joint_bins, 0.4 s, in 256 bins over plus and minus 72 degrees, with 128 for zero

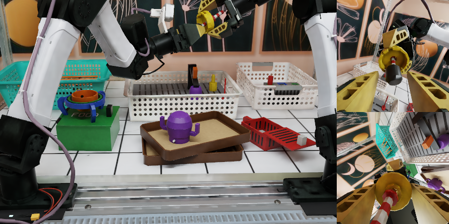R joints 9 120 123 -70 -59 54, 432 -98 272, 8 88 -47, -49 -38 -78, 61. L joints -31 124 71 74 40 -32, 420 -71 246, 29 -92 27, -93 -21 30, 52. Camera -572 51 403, 93 -4 -37, -4 -100 0

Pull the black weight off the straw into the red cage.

128 128 128 128 128 128 134 128 128 128 128 128 128 40
